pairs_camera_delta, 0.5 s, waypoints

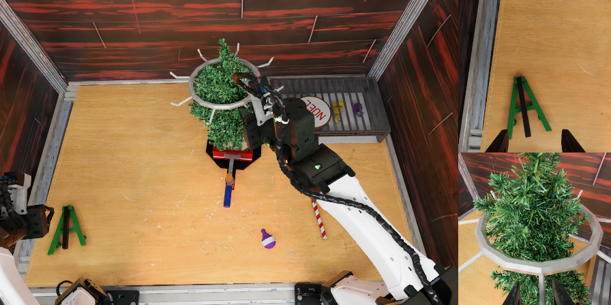R 42 -97 701, -47 -54 70, 86 -46 22, 28. L -452 143 740, -4 -13 99, 100 -9 3, 42. Camera 924, -2 -46 -89

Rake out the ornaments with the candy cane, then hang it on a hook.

R: position x=+10 y=+18 z=-9 rotation rx=-2.3 ry=+1.0 rz=+0.2 grip=+2 | L: position x=+0 y=-1 z=+0 rotation rx=+0.3 ry=-0.5 rz=+0.4 grip=-1
